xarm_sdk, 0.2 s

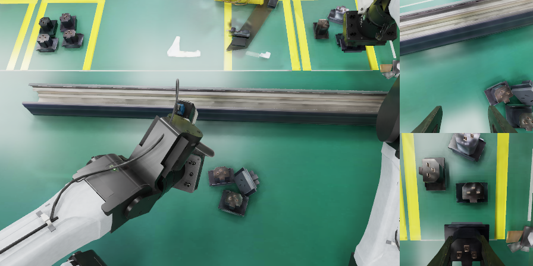R 552 -304 71, 36 -2 -93, 0 -100 2, 32. L 238 78 103, 55 -17 -82, -28 -96 1, 55. Camera -5 1 699, 44 7 -89, 4 -100 -6
right.set_servo_cartesian([552.5, -304.3, 71.1, 178.9, -21.0, 0.7])
right.set_gripper_position(291)
left.set_servo_cartesian([237.5, 78.3, 102.7, 179.2, -35.3, -15.9])
left.set_gripper_position(507)

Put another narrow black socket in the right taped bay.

right.set_servo_cartesian([561.3, -308.5, 76.0, 179.7, -22.4, 1.4])
right.set_gripper_position(0)
left.set_servo_cartesian([209.5, 60.3, 94.2, 180.1, -35.0, -13.9])
left.set_gripper_position(515)
